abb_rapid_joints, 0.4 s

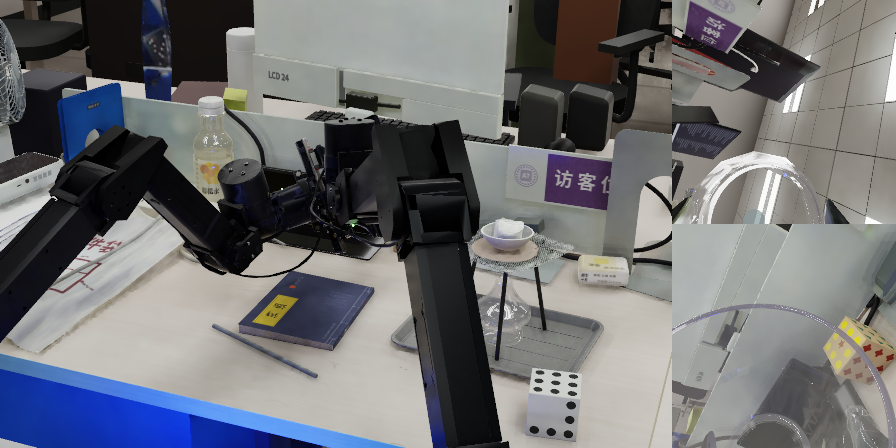R joints 36 129 99 20 32 67, 583 -13 182, 98 4 -19, -15 -47 -87, 87. L joints -18 148 101 69 35 -130, 593 17 163, 57 -78 27, 25 47 85, 64. Camera -749 -468 699, 85 34 -39, 37 -93 0
T_ROB_R: MoveAbsJ [36.2,129.4,99.1,20.2,32.4,67.4], vmax, fine, tool0;
T_ROB_R: g_MoveTo 86.6;
T_ROB_L: MoveAbsJ [-18.1,147.8,101.0,68.6,34.8,-130.0], vmax, fine, tool0;
T_ROB_L: g_MoveTo 63.8;

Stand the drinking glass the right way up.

T_ROB_R: MoveAbsJ [36.2,129.4,99.0,20.1,32.2,67.2], vmax, fine, tool0;
T_ROB_R: g_MoveTo 46.7;
T_ROB_L: g_MoveTo 23.2;
